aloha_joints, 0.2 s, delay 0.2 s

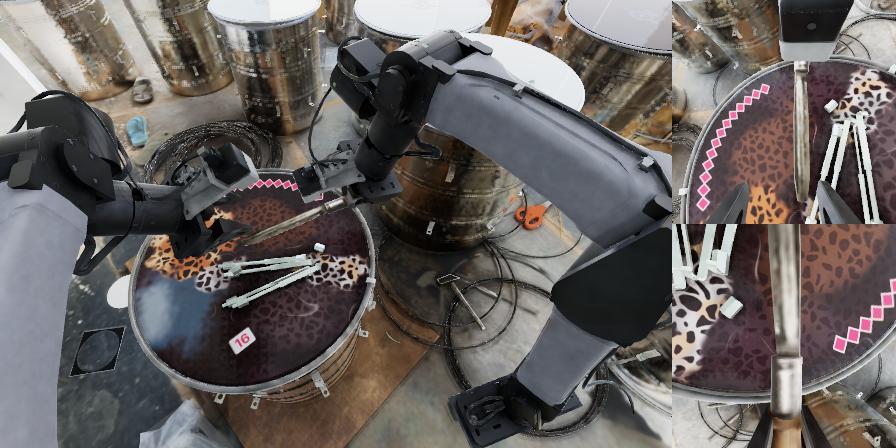R joints 22 106 111 -79 -10 -73, 355 -46 527, 17 28 -95, 98 8 20, 18. L joints 2 92 96 -74 42 81, 342 131 578, 27 -66 -70, -96 -14 -24, 51. Camera 56 61 922, 54 -14 -83, -30 -95 -3
[0.033, 1.599, 1.682, -1.290, 0.740, 1.417, 0.55, 0.388, 1.848, 1.937, -1.381, -0.183, -1.268, 0.20]

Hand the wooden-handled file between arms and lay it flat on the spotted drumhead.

[0.034, 1.613, 1.675, -1.273, 0.760, 1.421, 0.54, 0.407, 1.876, 1.993, -1.358, -0.218, -1.296, 0.00]
